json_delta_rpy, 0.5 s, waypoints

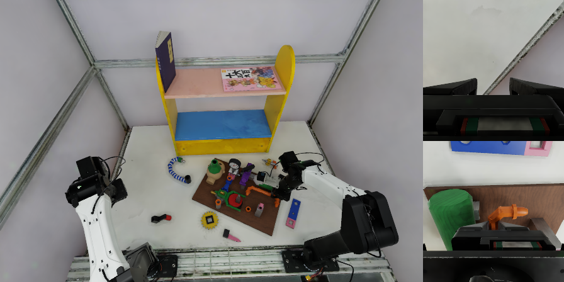R 249 -213 62, 6 27 -96, -89 46 8, 14. L 197 415 220, 36 22 -91, -47 88 3, 38. Camera -118 62 877, 65 -1 -76, -3 -100 -2

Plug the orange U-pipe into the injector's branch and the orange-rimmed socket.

{"right": {"position": {"x": -5.6, "y": -1.2, "z": 6.5}, "rotation": {"roll": -0.3, "pitch": 1.2, "yaw": 0.0}, "grip": 0.03}, "left": {"position": {"x": -0.2, "y": -0.1, "z": -0.2}, "rotation": {"roll": 0.0, "pitch": 0.1, "yaw": 0.0}, "grip": 0.40}}
